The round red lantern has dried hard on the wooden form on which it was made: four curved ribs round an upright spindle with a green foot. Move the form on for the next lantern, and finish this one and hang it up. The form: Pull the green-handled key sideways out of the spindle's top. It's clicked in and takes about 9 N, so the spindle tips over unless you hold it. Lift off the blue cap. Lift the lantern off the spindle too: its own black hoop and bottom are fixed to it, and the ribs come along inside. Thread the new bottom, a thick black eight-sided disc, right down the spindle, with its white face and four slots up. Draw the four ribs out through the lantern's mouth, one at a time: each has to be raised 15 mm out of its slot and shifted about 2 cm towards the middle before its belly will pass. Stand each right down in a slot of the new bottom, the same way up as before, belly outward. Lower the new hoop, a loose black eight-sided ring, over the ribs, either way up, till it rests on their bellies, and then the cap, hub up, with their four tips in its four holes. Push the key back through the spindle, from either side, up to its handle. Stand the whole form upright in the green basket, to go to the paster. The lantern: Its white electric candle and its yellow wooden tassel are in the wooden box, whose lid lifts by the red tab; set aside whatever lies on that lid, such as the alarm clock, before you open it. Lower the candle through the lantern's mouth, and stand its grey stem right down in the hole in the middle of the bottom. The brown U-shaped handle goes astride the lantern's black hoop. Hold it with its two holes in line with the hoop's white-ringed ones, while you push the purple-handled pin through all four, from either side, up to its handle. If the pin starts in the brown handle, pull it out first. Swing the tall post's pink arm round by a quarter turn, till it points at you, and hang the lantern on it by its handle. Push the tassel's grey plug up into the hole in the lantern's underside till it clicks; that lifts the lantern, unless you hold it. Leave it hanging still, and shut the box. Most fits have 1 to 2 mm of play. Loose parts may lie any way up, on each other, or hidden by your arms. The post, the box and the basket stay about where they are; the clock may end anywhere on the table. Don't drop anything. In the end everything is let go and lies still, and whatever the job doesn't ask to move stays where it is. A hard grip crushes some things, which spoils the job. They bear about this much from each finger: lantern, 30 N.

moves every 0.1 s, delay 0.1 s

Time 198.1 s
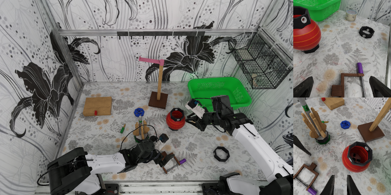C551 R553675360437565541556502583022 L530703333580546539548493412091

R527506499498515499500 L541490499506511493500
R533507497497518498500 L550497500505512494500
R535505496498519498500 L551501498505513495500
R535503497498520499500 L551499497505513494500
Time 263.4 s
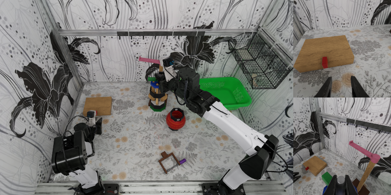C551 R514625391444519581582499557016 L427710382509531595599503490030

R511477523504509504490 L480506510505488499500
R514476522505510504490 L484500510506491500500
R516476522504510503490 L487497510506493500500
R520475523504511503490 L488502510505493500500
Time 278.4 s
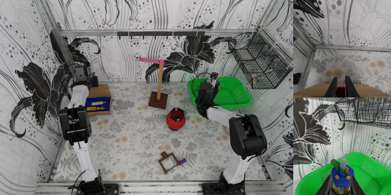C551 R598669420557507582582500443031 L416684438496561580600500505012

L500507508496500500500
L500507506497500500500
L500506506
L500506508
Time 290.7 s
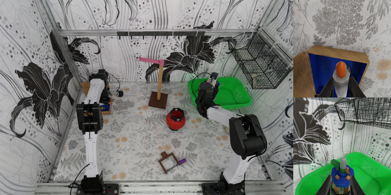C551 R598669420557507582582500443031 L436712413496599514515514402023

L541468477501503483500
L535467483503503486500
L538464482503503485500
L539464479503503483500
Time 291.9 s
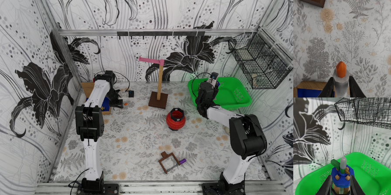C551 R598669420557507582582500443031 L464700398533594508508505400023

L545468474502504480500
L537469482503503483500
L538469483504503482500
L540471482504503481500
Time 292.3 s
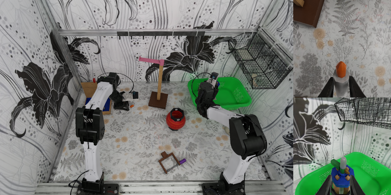C551 R598669420557507582582500443031 L474698392545589504504503400023

L546473477503504479500
L549474476503505478500
L552474477504505476500
L551476477503505476500
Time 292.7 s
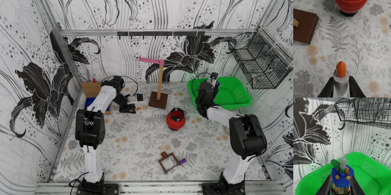C551 R598669420557507582582500443032 L485697385557582501501501400023

L549478478503505476500
L548479479503505476500
L548481478503505476500
L536477485504503480500
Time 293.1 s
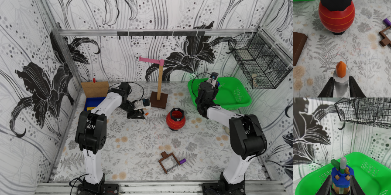C551 R598669420557507582582500443032 L498700377569572495496498400023

L536476486504504480500
L538476485505504479500
L542479479503505477500
L534478483503504481500
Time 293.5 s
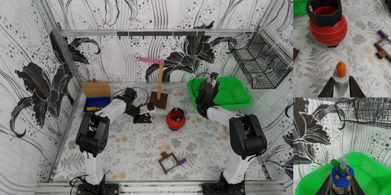C551 R598669420557507582582500443032 L508702372577563493493497400023

L536475484504505480500
L537474484504505479500
L541478478503506477500
L532476483503505480500
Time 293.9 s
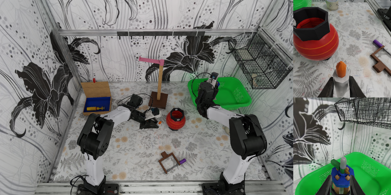C551 R598669420557507582582500443032 L518705365584553489490496401023

L534474483504506479500
L536474484504506478500
L539479479503507477500
L531481483502507481500
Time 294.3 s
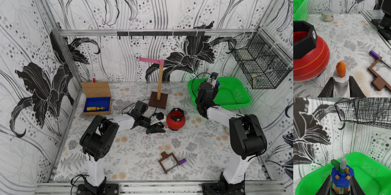C551 R598669420557507582582500443032 L529705358591540486485498401023

L529487484502507483500
L524489487502505484500
L522492487502505485500
L519493487502505486500
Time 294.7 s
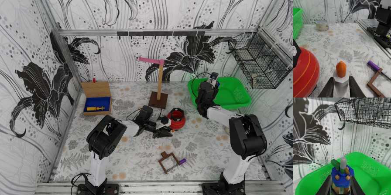C551 R598669420557507582582500443032 L537708354594530482482497402023

L515487489503505488500
L509487492504504490500
L504489495504503492500
L502494495503503494500
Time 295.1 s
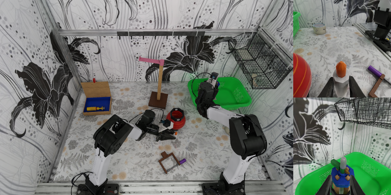C551 R598669420557507582582500443032 L541709353595524481480499402023

L501498494502503495500
L501498494502503496500
L501498493502504496500
L501497493502504496500
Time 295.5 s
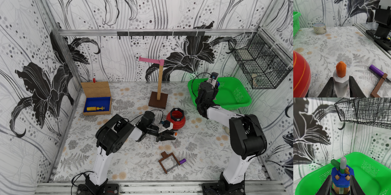C551 R598669420557507582582500443032 L541712352595524481481498402023

L501495494502503496500
L501492494502503496500
L501490494503503496500
L501490494503503496500
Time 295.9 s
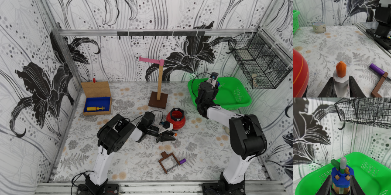C551 R598669420557507582582500443032 L541713352595524480480498402023

L501490494503503496500
L501490494503503496500
L501491495502503497500
L500492497502502497500
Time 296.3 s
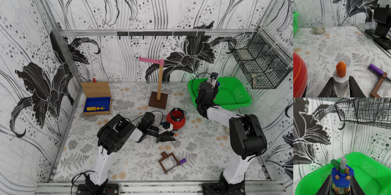C551 R598669420557507582582500443032 L541713351595523479479499402023

L500493499
L500494500
L500495500
L500496501
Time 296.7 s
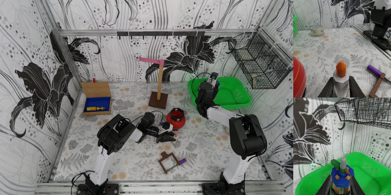C551 R598669420557507582582500443032 L541712351595521478477501403023

L500497501
L500497501
L500497501
L500497501
L500497501
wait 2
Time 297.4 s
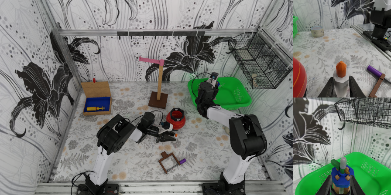C551 R598669420557507582582500443032 L541711351595521478477501403023

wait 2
L500504500
L500506500
L500508500
L499509500
L499511500
L499513500
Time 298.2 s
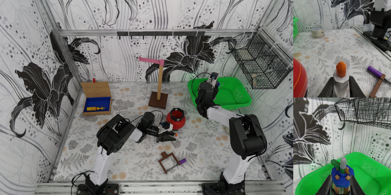C551 R598669420557507582582500443032 L541710351596520478477502403023

L500513500
L500513500
L499514500498500502500
L499514500497500502500
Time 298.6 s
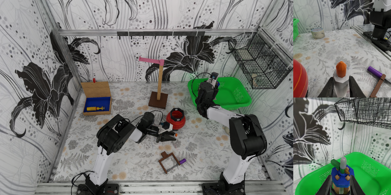C551 R598669420557507582582500443032 L541710351596520478477504403023

L499514500497500502500
L500513500498500502500
L500508500
L500502500
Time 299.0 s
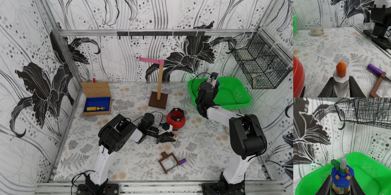C551 R598669420557507582582500443032 L541714350595521478477500403023

hold
hold
R495506495494497500500 L500500501500500500522
R490512490489494500500 L500499500500500500522
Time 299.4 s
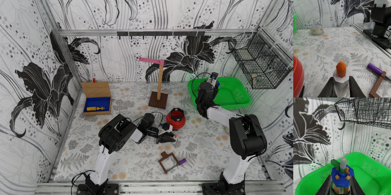C551 R598670420557508582582500443032 L541714350595521478477500403027

R482517480482490499500 L500500500500501500514
R475515471479487499500 L500500499
R472512465478485500500 L491499501
R472513464477485500500 L482498503
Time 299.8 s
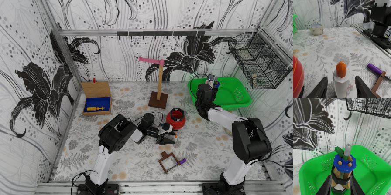C551 R593674415550520584587489451032 L541714350595521477477501403044

R474519463476485500500 L469496505499499502500
R475524462474486500500 L458493507498497504500
R483522470480490500500 L467489504498497503500
R485519472482491500500 L469482498499494503500
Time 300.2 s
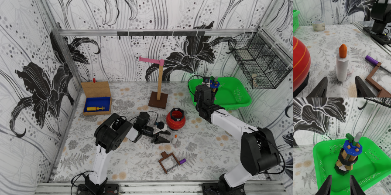C551 R585676406538538585593481467032 L532714353595523480480499402044

R485514473484491500500 L467482492497491506500
R484509473485490501500 L464483490496489507500
R482504473486490501500 L462480495497485508500
R482501474486490501500 L460483496497483509500
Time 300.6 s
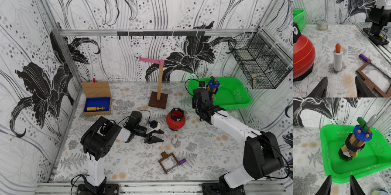C551 R580683398530553579595474482032 L521706351596526488488497401044

R482500475486491501500 L459488492495483510500
R482501474486490502500 L459488492495483511500
R483502472486490502500 L458489491494483511500
R483502472486491502500 L458491490493484511500
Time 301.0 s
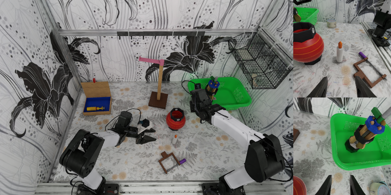C551 R575684393524563574596472493032 L511700349595531501502496400044

R482501472486491501500 L457492488492484511500
R482500472485490501500 L457494486492484511500
R483502472485491501500 L458495485491484511500
R484503471485491501500 L458495484491484511500
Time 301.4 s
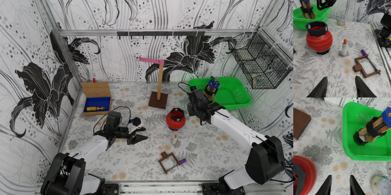C551 R569686386517573567596472506032 L499692347592537515518496402044

R483505470484490500500 L458495484491484511500
R484506471484490500500 L460492485492485510500
R484507472484490500500 L460486486495485510500
R483509472483490500500 L461482486496486510500
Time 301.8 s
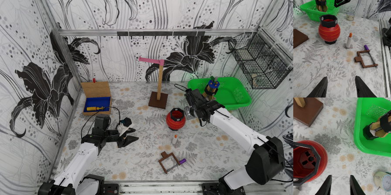C551 R563686378510582557595475520032 L485686344584545530536494407044

R484511472482490499500 L462483486495486509500
R483511471482489499500 L463483486495486509500
R483510470482489499500 L462484485495486508500
R484509471483489499500 L465484485496487508500
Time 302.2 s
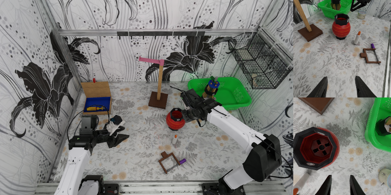C551 R557688372505589545592479532032 L473678343575551542551496414044

R482509469481488498500 L468483489498488507500
R480510466479487498500 L473483492500489506500
R478511463477486498500 L482490493500493505500
R480512462477486498500 L491496493499497503500
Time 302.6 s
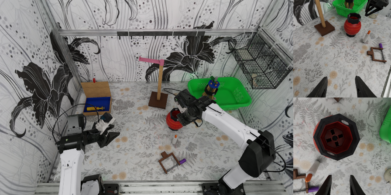C551 R550691365501595530588485546032 L463672343566554552562500422044

R487509467481489498500 L498500493
R490508470483490498500 L499500494
R492505473485492499500 L498498495
R492505476487492499500 L498498496
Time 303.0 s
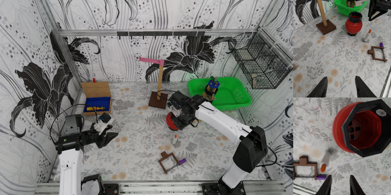C551 R545693359500599517583491556032 L463672341566555551562500421044

R493504478488493499500 L498498497
R495504480489494498500 L499499498
R498502484491495499500
R498502485492496499500
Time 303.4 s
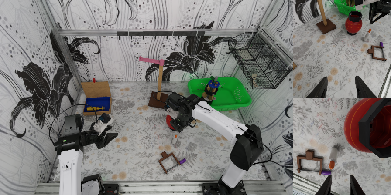C551 R543694356499599510580495560032 L463672341565556552562500422044

R498502485492496498500
R496502484491495498500
R496503485491495498500
R499502486493496499500
